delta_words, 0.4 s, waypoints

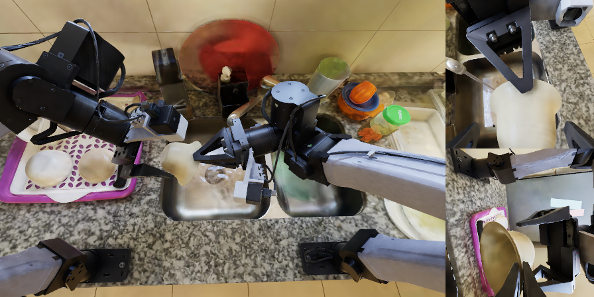R -39 351 143, -96 11 -25, -12 -99 6, 5. L -92 348 152, 69 72 -8, -14 2 -99, 91. Camera 710, 1 91 42, 100 -1 0

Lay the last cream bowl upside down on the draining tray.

R right 0 close 5 L down 13 near 1 tipnear 2 tipleft 1 open 1
